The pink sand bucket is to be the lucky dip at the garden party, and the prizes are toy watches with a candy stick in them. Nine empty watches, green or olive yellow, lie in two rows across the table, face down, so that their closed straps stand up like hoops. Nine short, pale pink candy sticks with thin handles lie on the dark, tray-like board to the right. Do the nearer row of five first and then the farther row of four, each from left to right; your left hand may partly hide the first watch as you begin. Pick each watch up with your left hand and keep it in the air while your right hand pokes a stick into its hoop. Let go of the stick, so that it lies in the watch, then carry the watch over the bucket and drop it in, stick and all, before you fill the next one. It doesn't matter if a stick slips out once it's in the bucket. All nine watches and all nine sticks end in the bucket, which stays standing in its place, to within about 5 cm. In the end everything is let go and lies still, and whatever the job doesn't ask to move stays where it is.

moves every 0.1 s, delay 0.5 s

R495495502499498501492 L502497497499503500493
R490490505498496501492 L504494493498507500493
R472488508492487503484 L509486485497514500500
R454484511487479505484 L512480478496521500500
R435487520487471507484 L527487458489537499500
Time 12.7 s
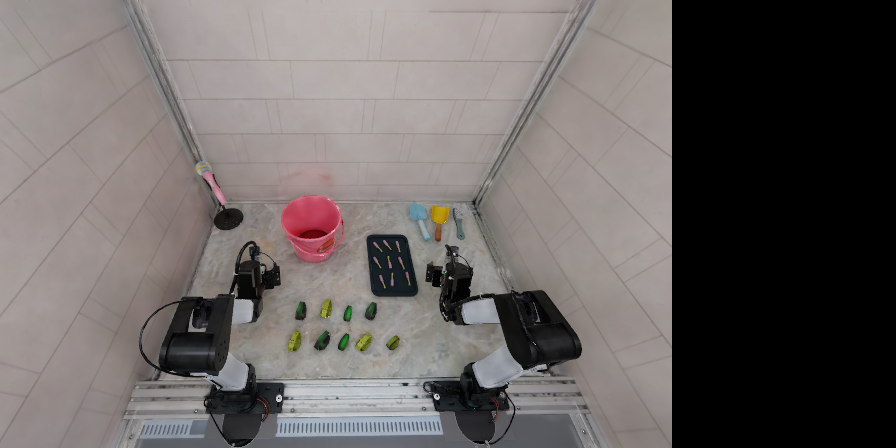C550 R596705380525542587403516520093 L434708377489552585401495490093

R425494525487466508484 L545500440481552499500
R423511526486464507484 L548504436482555500500
R423523525484464505484 L545500440487553499500
R429526522485466503484 L537494445492549499500
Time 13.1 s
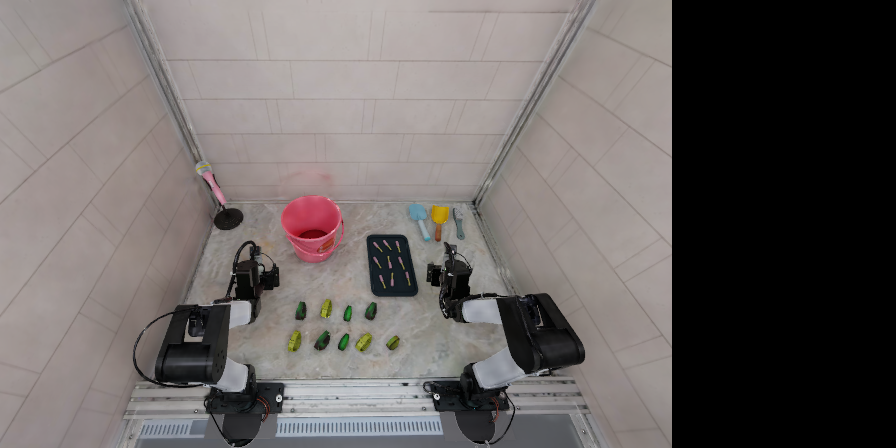C550 R591703382517547586402515512073 L435704375497552585400495499087

R434522520487469503484 L533490448495547500500
R445514518490474502485 L531488449496546500500
R454510517492479502491 L530488448497545501500
R467506513495485501500 L528490448496544501500
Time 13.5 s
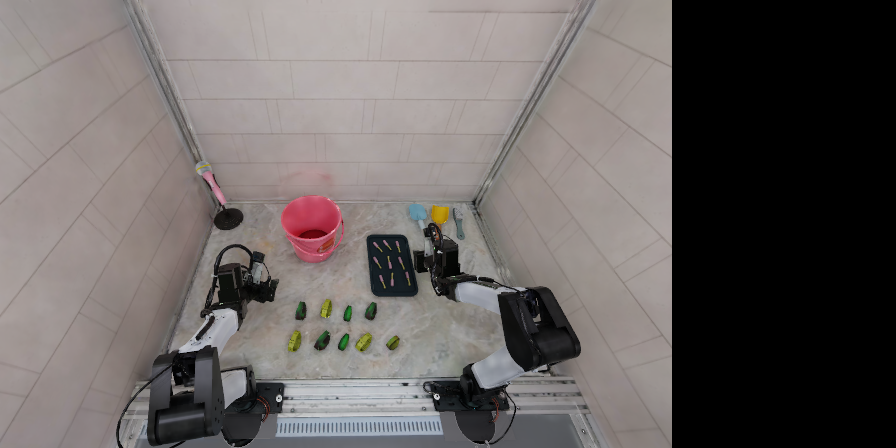C550 R567703393483559579404506474046 L445701358535564569412498547087

R476504510497490501500 L526490447496543501500
R484503504498494500500 L524489449496542501500
R489501501499495500500 L523488450496542501500
R492501500500496500500 L524490453497541502500
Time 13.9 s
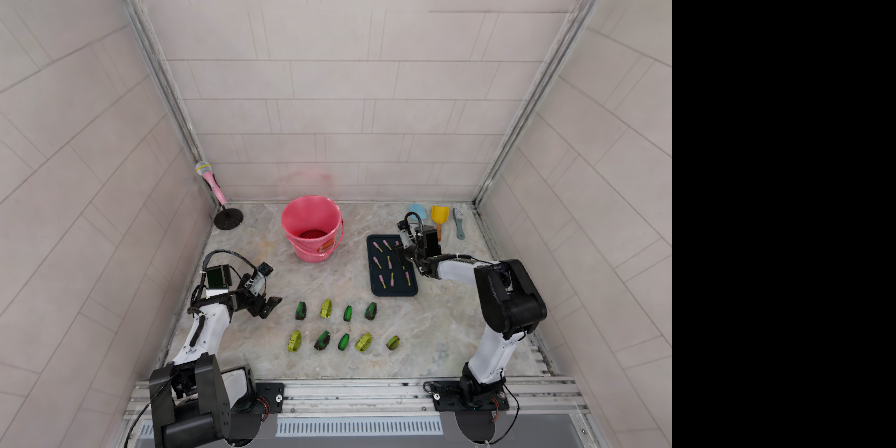C550 R552707401465565568411501454028 L451699347554568550434498575087

R493500500500497501500 L522493455498540503500
R493500501 L519502459498536504500
R493500501 L516509464498533504500
R494500501 L513513469497527503500
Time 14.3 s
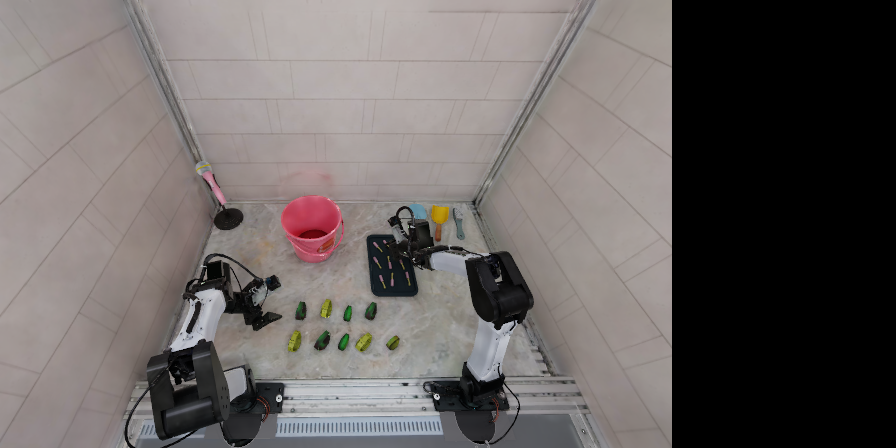C550 R548708403461566564414500448028 L456697335565572523469497595087

R495499501 L511513472497522502500
R497498501 L508510474495514501500
R499498501 L507507477494510500500
L504504484495505500500
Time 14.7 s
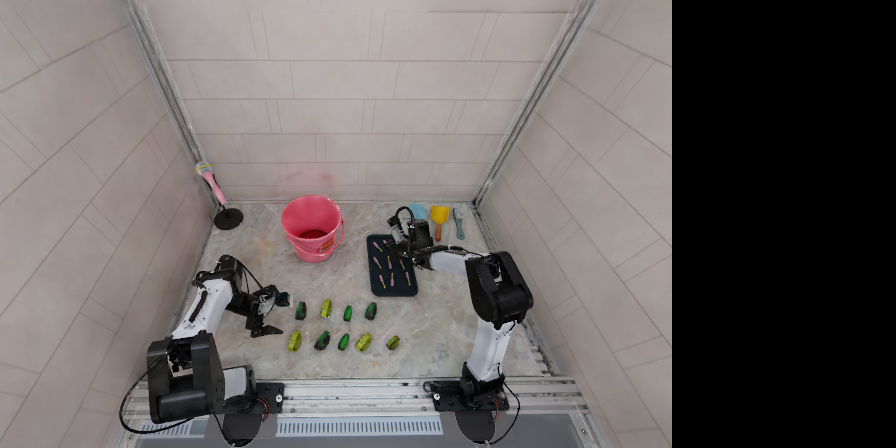C550 R547709403460566564415500447028 L464698324565576496511496599087

L503501488495503499500
L501500490495501499500
L501500490495501499500
L501499490495501499500
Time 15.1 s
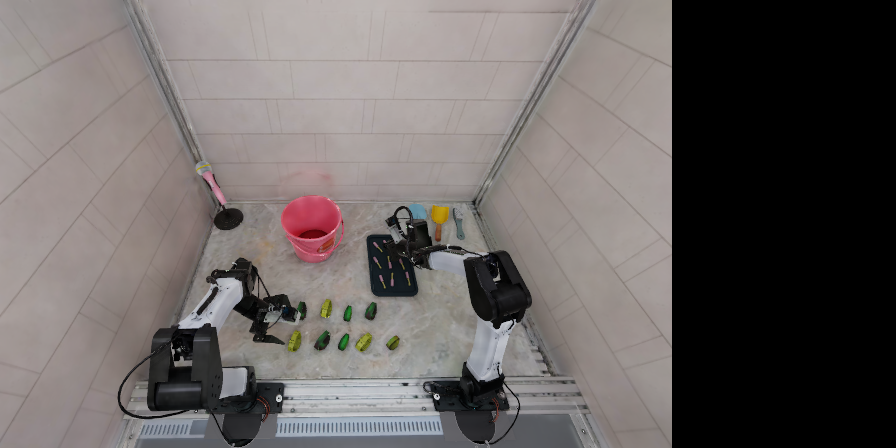C550 R546708403459566563416499446028 L466701319562577486526496596087

L501499490495501499500
L501499490495501499500
L501499491496501499500
L501499494497500499500
L501499496
L501499499
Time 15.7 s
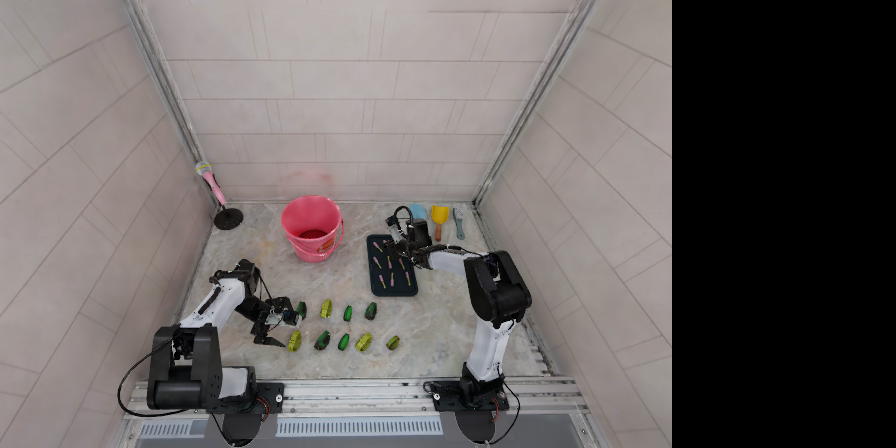C550 R546708403459566563416499446028 L466702319562577484528497596087

hold
hold
hold
hold
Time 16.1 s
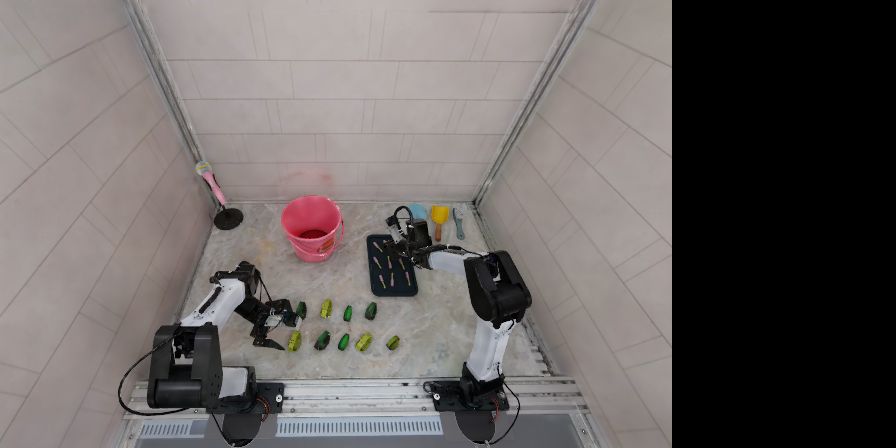C550 R546708403459566563416499446028 L466702316562576481529500596087

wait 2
R495502502 L503506504502499500500
R491503504502501500500 L505513507504498500500
R486511505 L507522506505498500500
R484517506 L508527507505498500500
R489517507 L506529508504498500500
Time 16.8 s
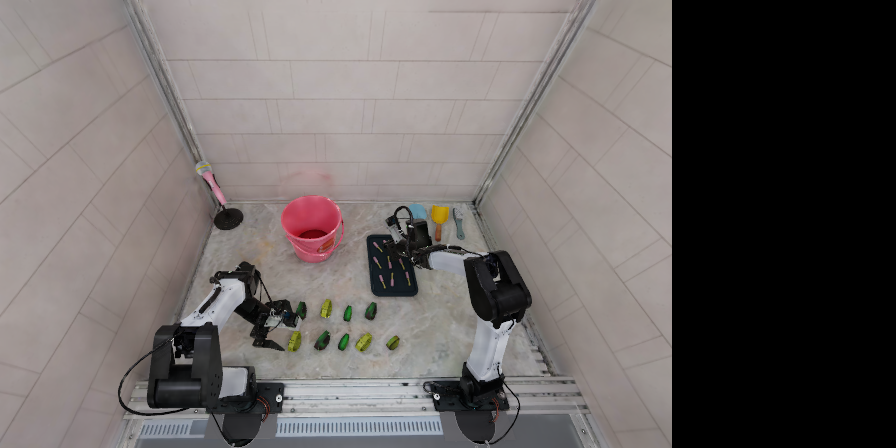C550 R546708403459566563416499446028 L467702316562576481529501596087

R495514508502502501500 L505529510503498500500
R500509508502503501500 L503523509502498500500
R501507506502503501500 L502517506501499500500
R501503506502503501500 L502509506
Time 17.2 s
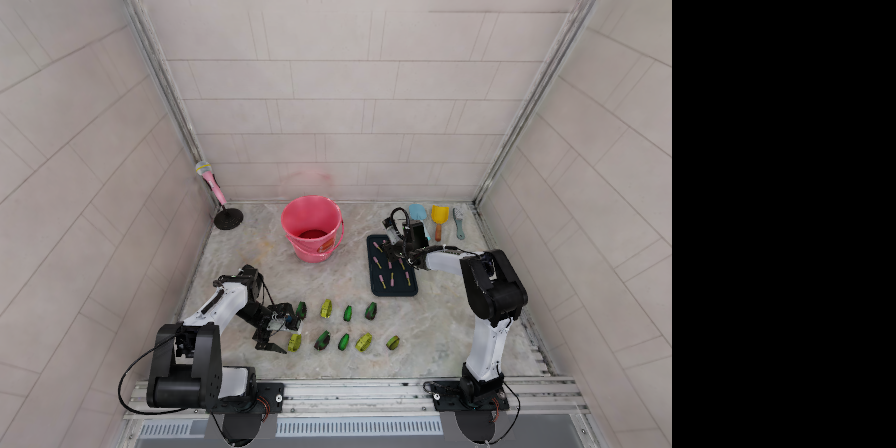C550 R542712403458566562417500444028 L468707315562576481529500596087

R502501505502503501500 L501505506
R502501504 L501502506
R502501503 L501501505
R502501503 L501501504
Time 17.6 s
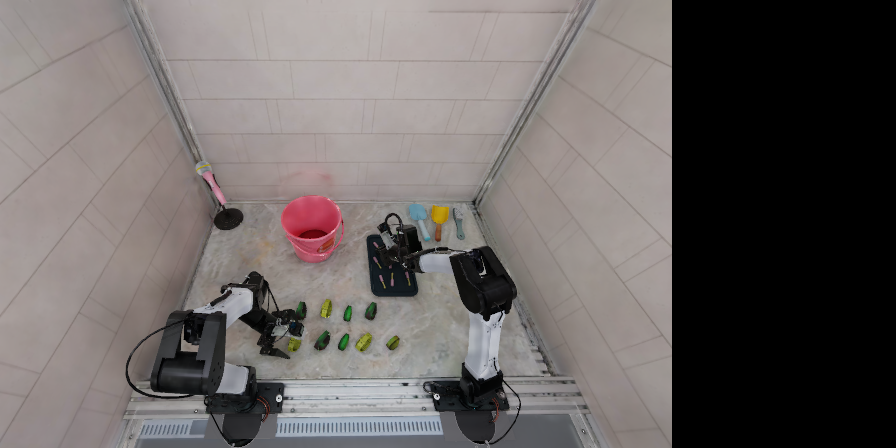C550 R540718403458567561417499444028 L469715314562576480529502596087

R502501503 L501501504
R502501502 L500501503
R502501501 L500501502
hold
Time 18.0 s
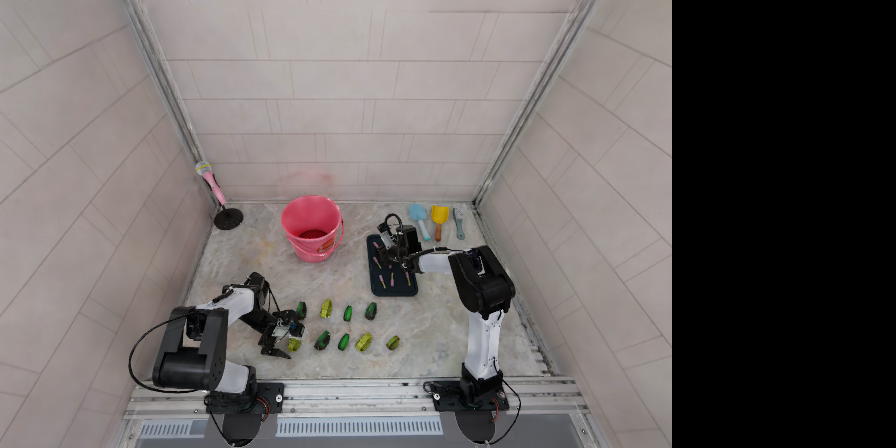C550 R540718404458566562417500444028 L469716315562576480530501596087

hold
R500502498
R500502498
R500502498
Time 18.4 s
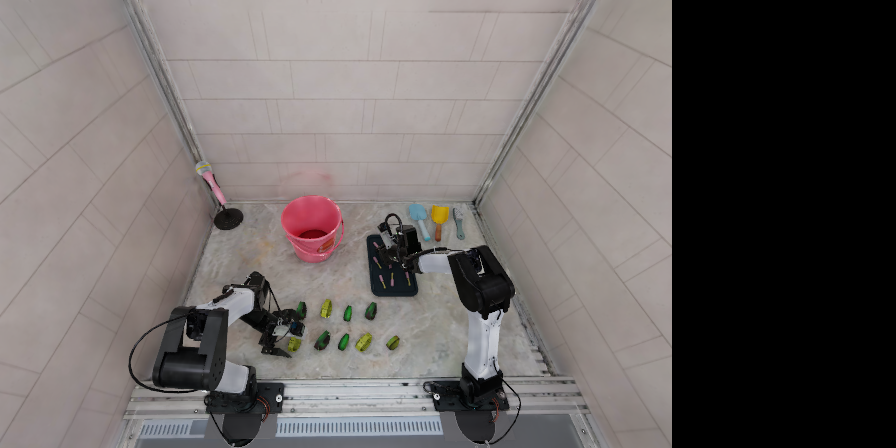C550 R541718405459566563416500446028 L470716315562576481529500596087

R500502498
R500502498
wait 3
R500503499 L500502500
R500506499 L500505500
R500506499 L500504500
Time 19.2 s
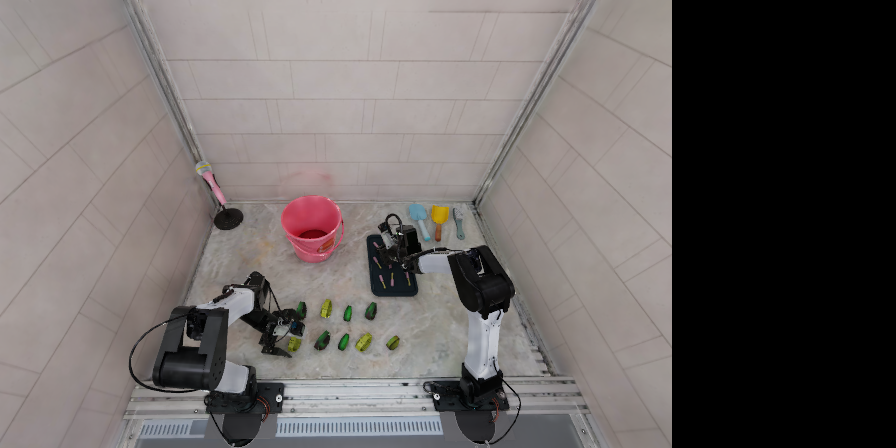C550 R541718405459565564416500446028 L470716316562576482528500596087

R500506499 L500502501
R500506498 L500500502
R500506498 L500500502
R501506498
R501506497
R501506497
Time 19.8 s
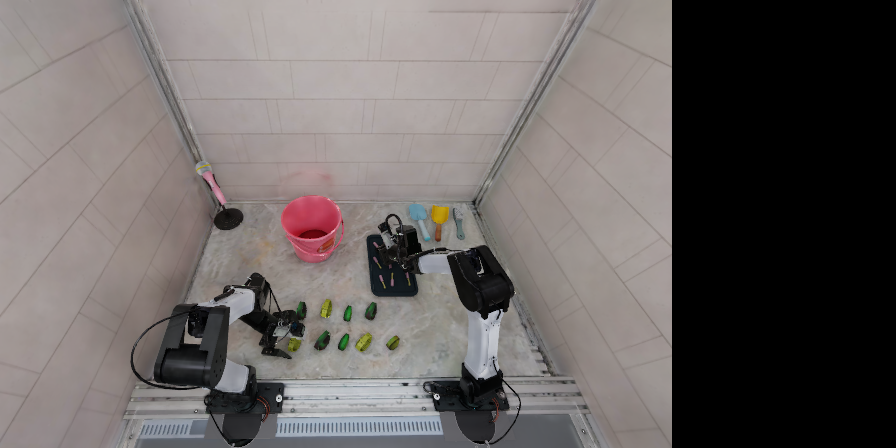C550 R541718405459565564416500446028 L470717315562576481528501596087

R501505497
R501505497
R501505497
R501505497
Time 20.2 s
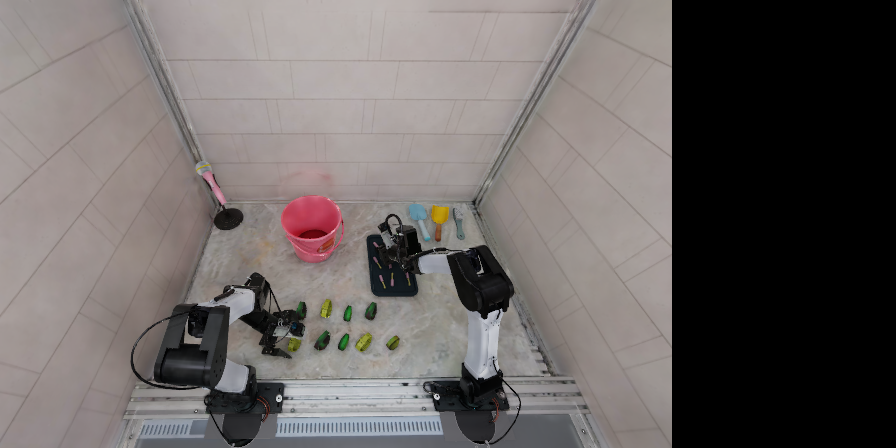C550 R541718405459564565416500446028 L470717315562576481528500596087

R501505497
R501505497
R501503497498499499492 L500498500500500500492
R501501497498499499492 L500496500500500500492
R500501497498499499485 L500495500500500500484
R500501497498499500487 L500495500500500500484
R500501497498499500490 L500496500500500500484
R501500497498500499493 L500496500500500500484
R500493499499500500495 L500490500500500500484
R500486500501500500500 L500483501499500500484
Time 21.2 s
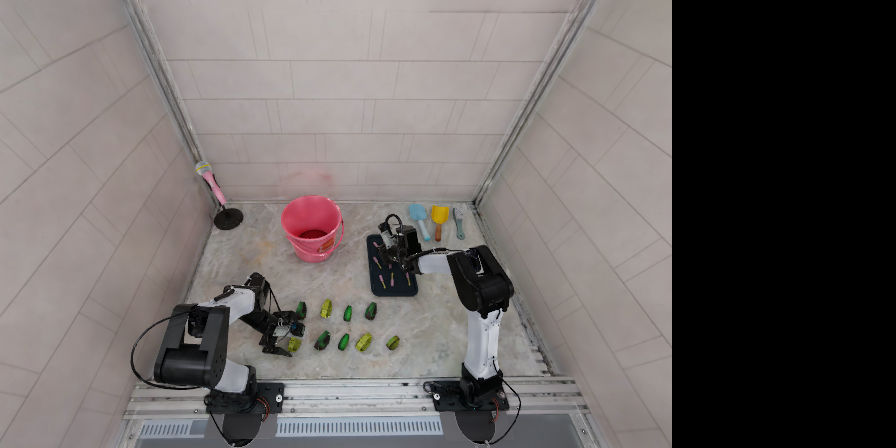C550 R541718405459564565416501446016 L470717315562576481528500596074

R498469501504499502500 L500469501499500500492
R497451503507499503496 L500458500499500500492
R484446478500482508496 L509449510497492500492
R470441456495466513496 L517445520493483500490
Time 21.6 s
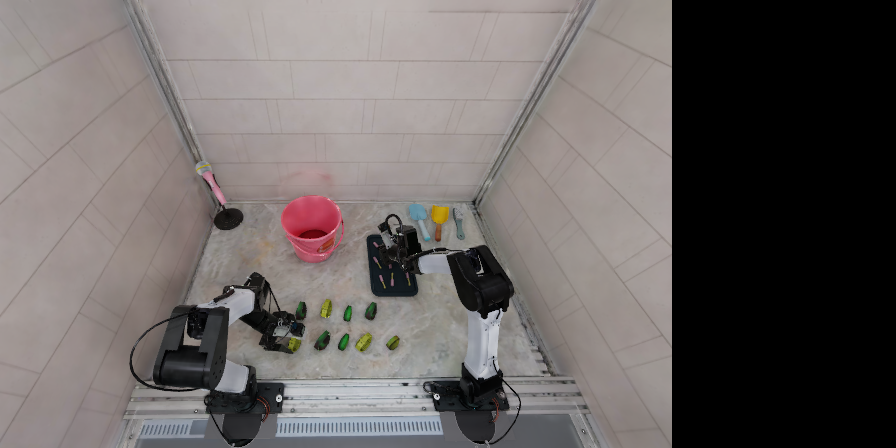C550 R541718405459564565416500446005 L470717315562576481528500596061

R466440446493458515496 L531456541496476498490
R468444443492457515496 L540469559499472496490
R473446445491458514496 L544480566502471496490
R476445445491459513496 L545482573505471496490
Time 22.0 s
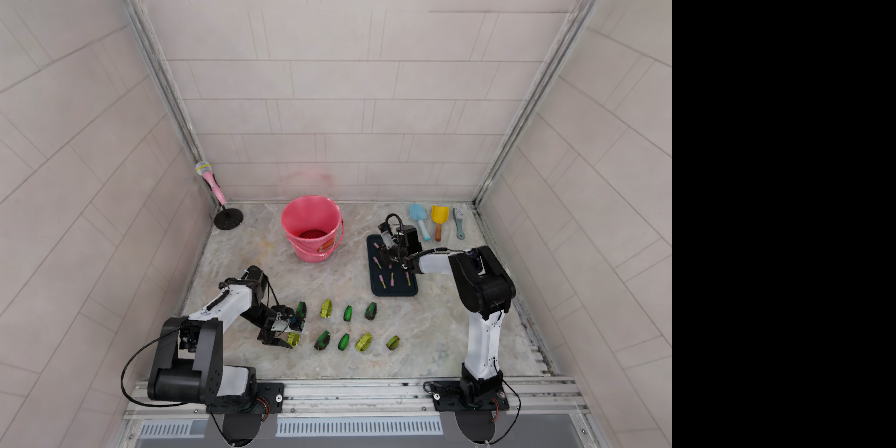C550 R540716402457567561417498444005 L470705318562577485527496596060

R477442446492460512496 L544482575508472497490
R479443446491461511496 L542481577509472498490
R480451452492464509496 L538483572510475499490
R481461455491467507496 L535484567510477499490
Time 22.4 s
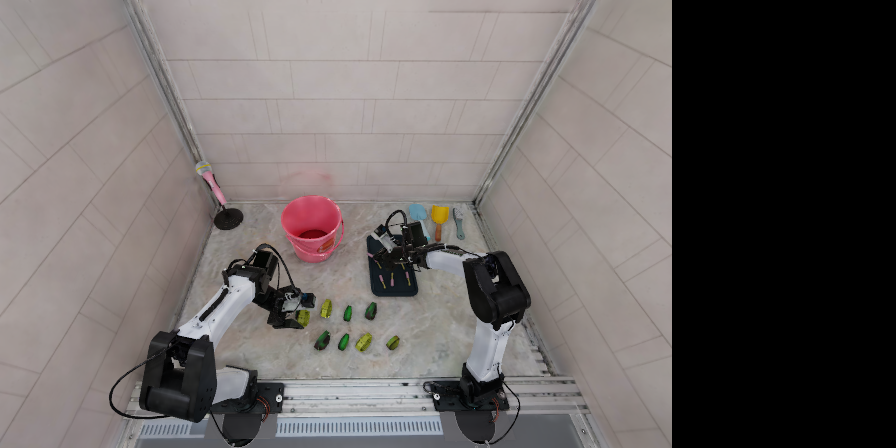C550 R532708385433569527445478419005 L481694330565575495509498600060

R482470462492472505496 L529486557509481500490
R484471470495477505496 L525487549509484500490
R486473483499484505496 L518489539508489499490
R488475493502490506496 L514491531508492499490
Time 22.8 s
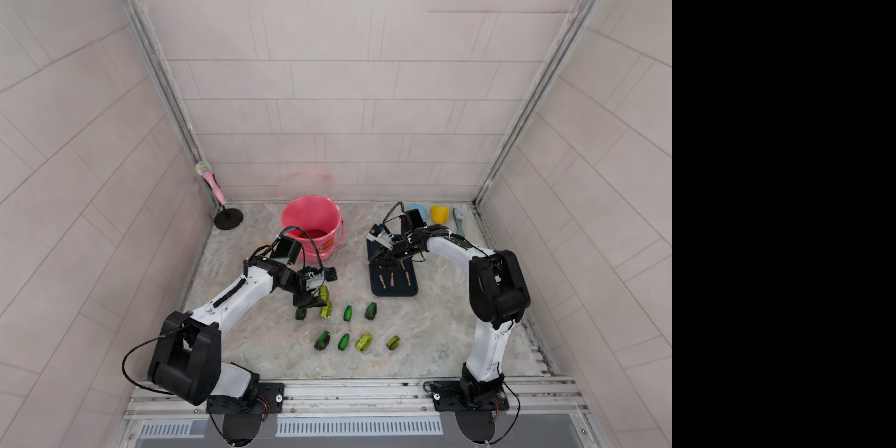C550 R526694373424565495478467408005 L495690346566575511489496599060

R491478498503494506496 L509492525507494499490
R493480500503497506496 L506492521507495499490
R494481500503498506496 L505492519507496499490
R494482501503499506496 L504492519507497499490
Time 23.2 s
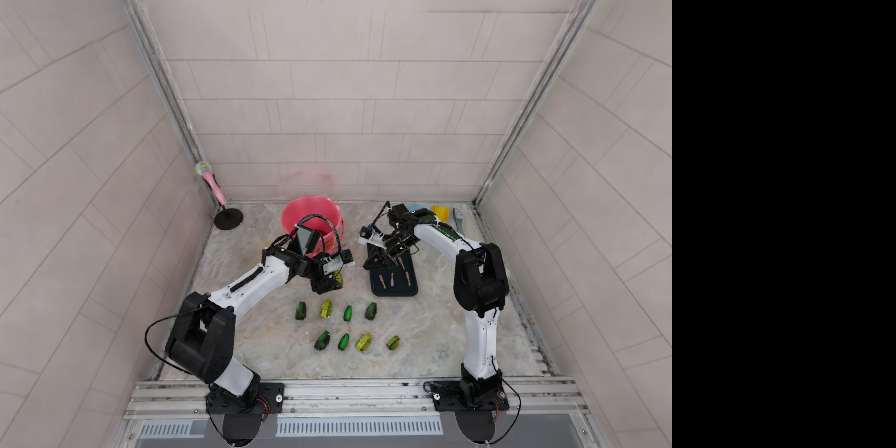C550 R521691365428563471501459409005 L504688356563575520477493597060

R493482501503499506496 L504492519508497499490
R493482502504499506496 L504492518508497499490
R494483502503499506496 L504494516507497499490
R496487501503499504496 L503495511505498499490
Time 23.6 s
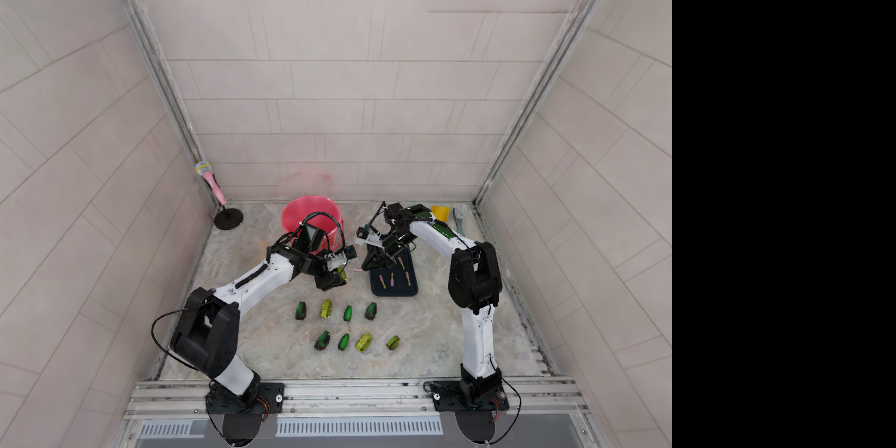C550 R521690364429563468504459409005 L505688358563575521475493597060

R498491500502500503496 L502497507
R500494500 L501498503
R500495500
R501496500
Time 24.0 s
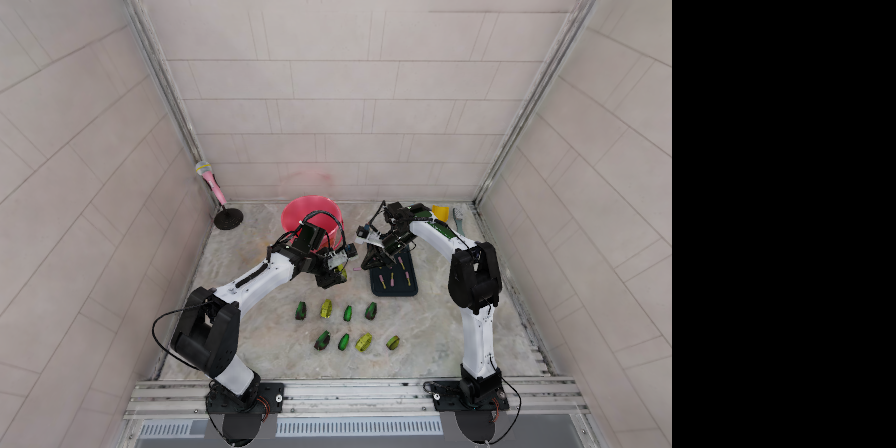C550 R519688364428561468506460409005 L505687361562574526473489596060

R501496500
R501497500
R501498500
hold
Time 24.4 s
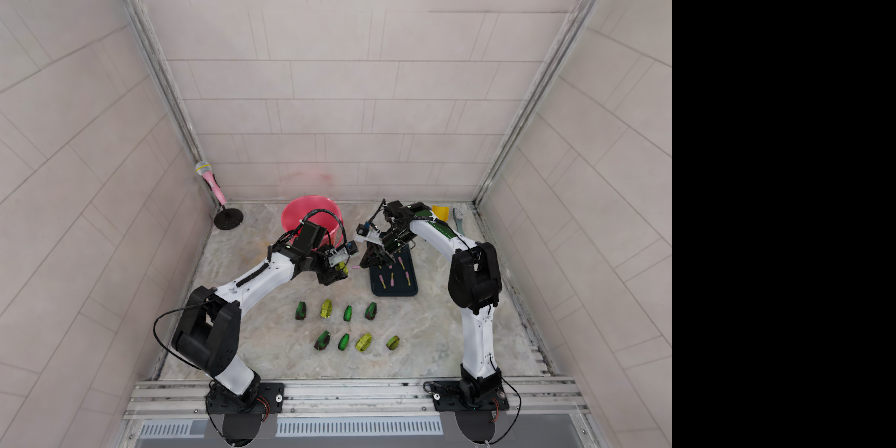C550 R519687365426560468507460408005 L506686363563573529472486595060

R501502500
R501503500
R501503500
hold
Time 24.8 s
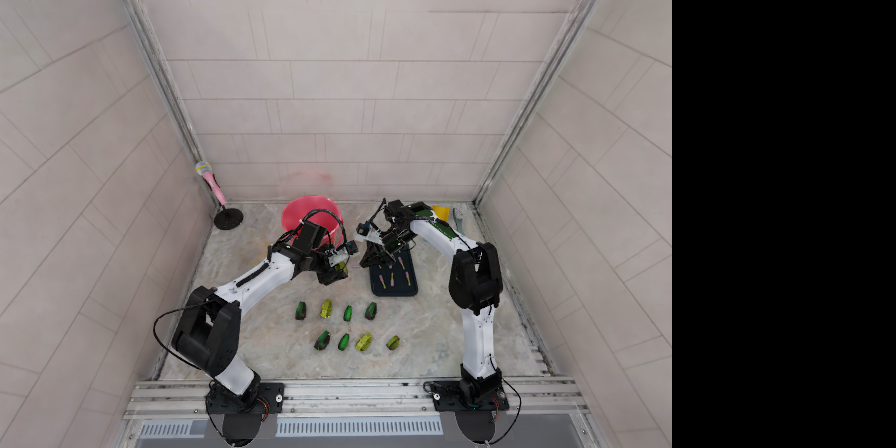C550 R519685365426560469508462408005 L506686363563573529472486595060

hold
hold
hold
R498501498500499499496 L502501497499501501490
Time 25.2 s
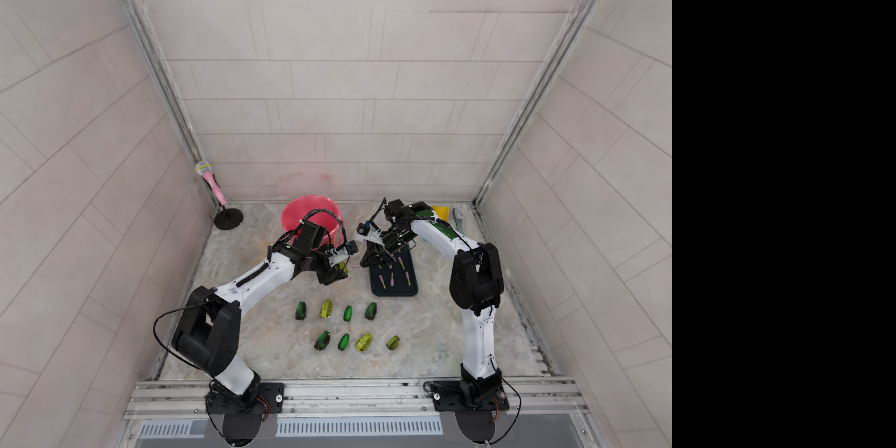C550 R519685364426560469508462408005 L506686363563573529472486595060

R495501496 L505501495499502501490
R491501492500497499496 L509501491499503500490
R487501488500495499496 L511501489499504500490
R485500486500494499496 L511502488499504500490
R486500486500495499496 L511501488500504500490
R489500489500496499496 L508502491499503500490
R492500492500497499496 L505502493499502500490
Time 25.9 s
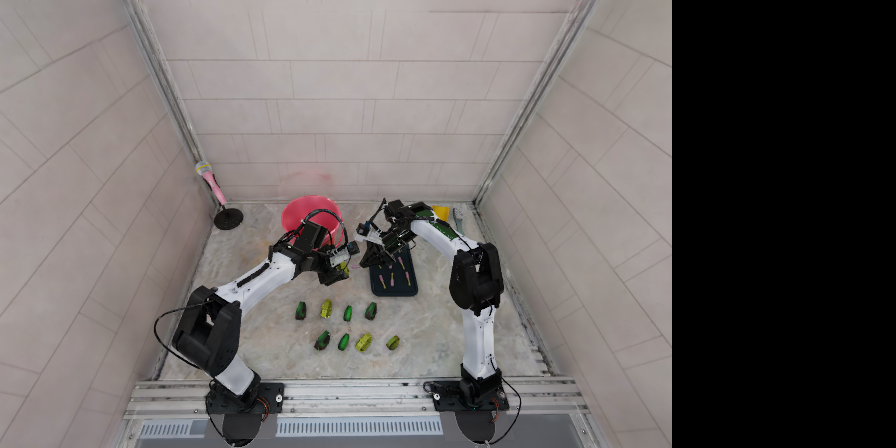C550 R518686364426560469509462408005 L508686362563573527474486596060

R496501495 L502502497
R497501497 L502501498
R498501498 L502501498
R498501498
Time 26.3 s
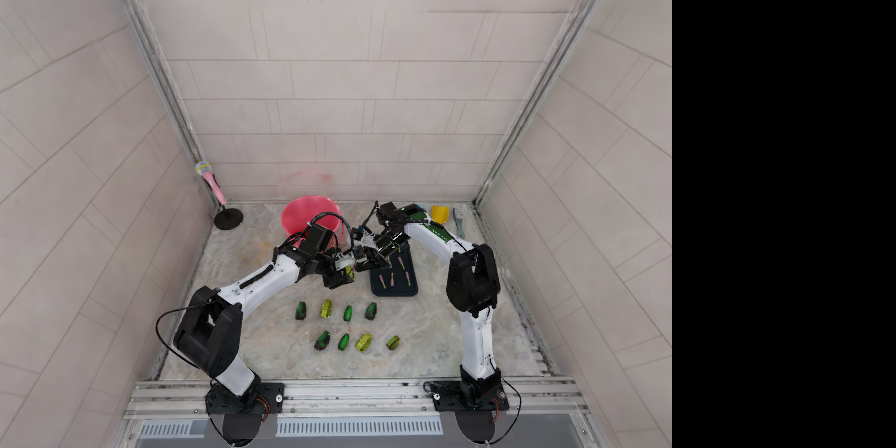C550 R513686359428560464514462408005 L512686358564573524479486597060

R499501498
R498501498
R499501499
R499501499
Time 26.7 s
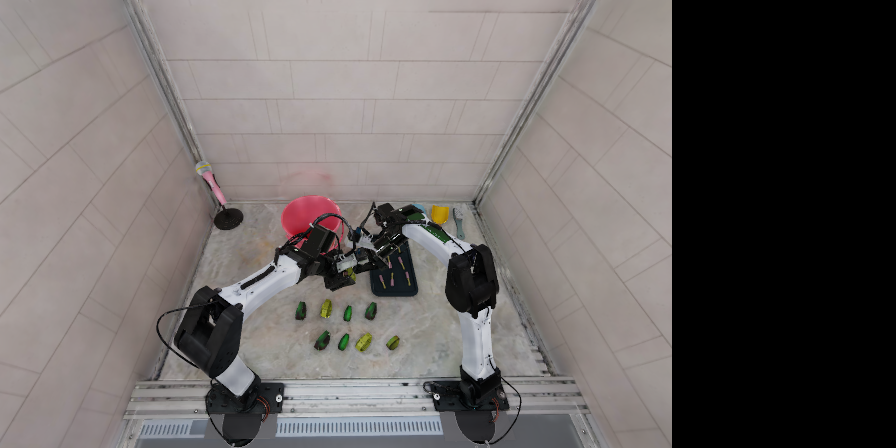C550 R513686359428560464515462409005 L512686357564573523479487597060

hold
hold
hold
hold
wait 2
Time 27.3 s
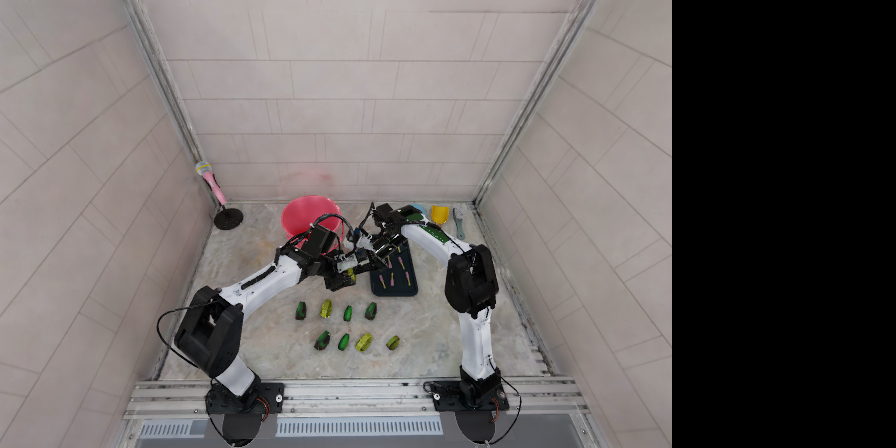C550 R512686358429560463516462409005 L512686357564573523480487597060

R501500501500500499523
R501500501500500500523
R501500500500500500516
L500497500
R508501500500499500500 L500498499500501500490
R515501501500498500500 L500499498
R527503511503502501500 L493498494498502502490
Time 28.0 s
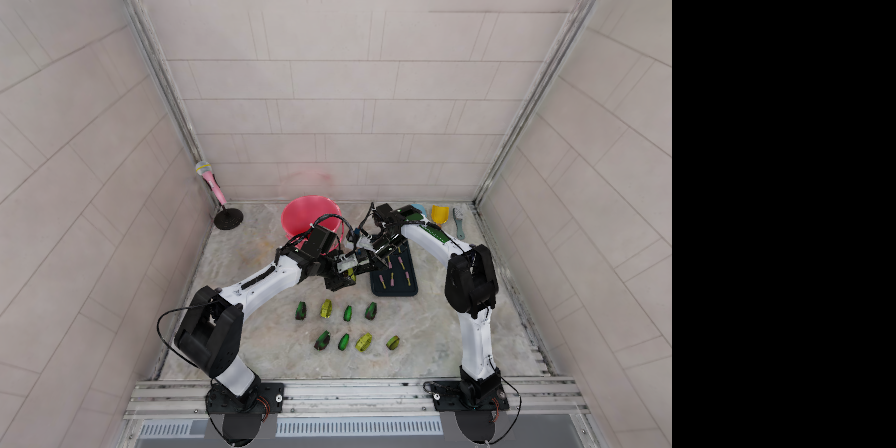C550 R512685358429560463515462409026 L512687357564573523479488597060

R537505522505507501500 L484498490496502503490
R540508528508521502500 L474489492495503504490
R537506529512531504500 L466477496495502505490
R533503521514537503500 L468457509498503503490
R528497523517539503500 L473443517501505502490
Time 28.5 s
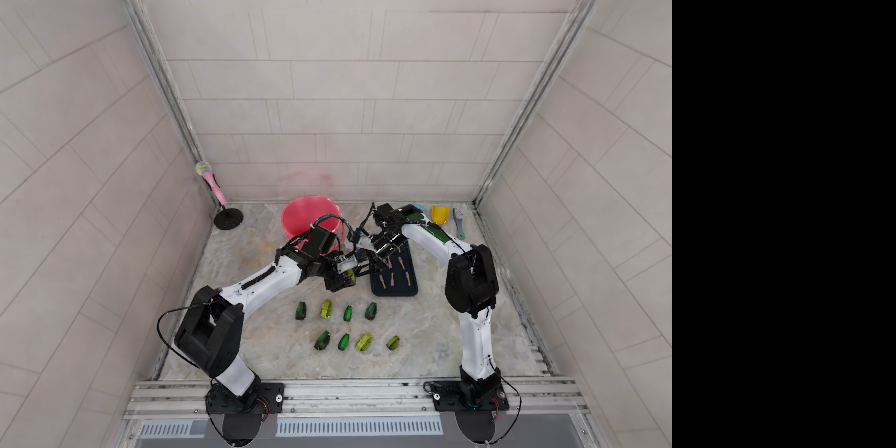C550 R515685358429560463516462409027 L512687357565573522480488597060

R530500524515540502500 L475442528503506500490
R533505524513541501500 L474455536502506501490
R536508524512542500500 L469480544501506502490
R539508522512543498500 L467495549501506503490
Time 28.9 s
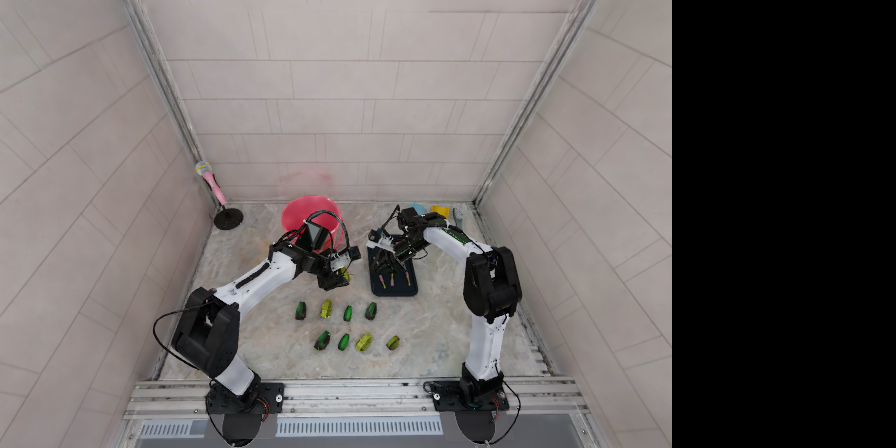C550 R532691362423563490485467407027 L505678360564574520480490598060

R540506521513543497500 L468504547500505502490
R542505520513543496500 L471506544501504502490
R544506519513544496500 L477507534500504501490
R545507517512544495500 L481508528500503501490
